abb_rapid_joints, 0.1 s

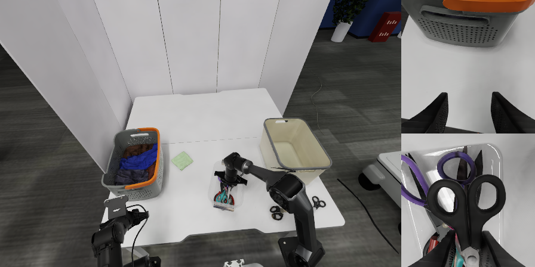R joints 34 121 -87 -1 63 60, 343 -89 67, -2 -2 -100, -44 -90 3, 23. L joints 17 37 -33 -7 56 10, 173 346 216, 56 11 -82, 18 -98 0, 41. Camera -94 70 936, 69 -3 -73, -7 -100 -3
T_ROB_R: MoveAbsJ [34.4,120.9,-87.2,-1.3,63.0,60.0], vmax, fine, tool0;
T_ROB_R: g_MoveTo 23.0;
T_ROB_L: MoveAbsJ [16.8,37.0,-32.6,-6.6,55.8,9.5], vmax, fine, tool0;
T_ROB_L: g_MoveTo 41.3;

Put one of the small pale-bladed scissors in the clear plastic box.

T_ROB_R: g_MoveTo 36.2;
T_ROB_L: g_MoveTo 41.4;
